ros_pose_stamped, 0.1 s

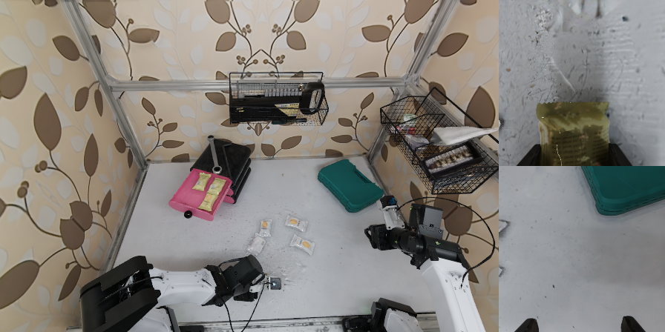R 235 -339 180, 64 5 -76, 8 -100 0, 55. L 153 51 29, 34 -42 -84, -92 4 -39, 42. Camera -127 76 870, 69 -2 -72, -4 -100 0
right_pose: {position: {x: 0.2347, y: -0.3392, z: 0.1802}, orientation: {x: -0.938, y: -0.038, z: -0.343, w: 0.014}}
right_gripper: {position: 0.0552}
left_pose: {position: {x: 0.1527, y: 0.0505, z: 0.0289}, orientation: {x: 0.631, y: -0.723, z: 0.282, w: 0.013}}
left_gripper: {position: 0.0417}

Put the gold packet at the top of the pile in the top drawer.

right_pose: {position: {x: 0.2348, y: -0.3389, z: 0.1805}, orientation: {x: -0.938, y: -0.039, z: -0.344, w: 0.015}}
right_gripper: {position: 0.0554}
left_pose: {position: {x: 0.1534, y: 0.0487, z: 0.0299}, orientation: {x: 0.631, y: -0.721, z: 0.287, w: 0.013}}
left_gripper: {position: 0.0382}
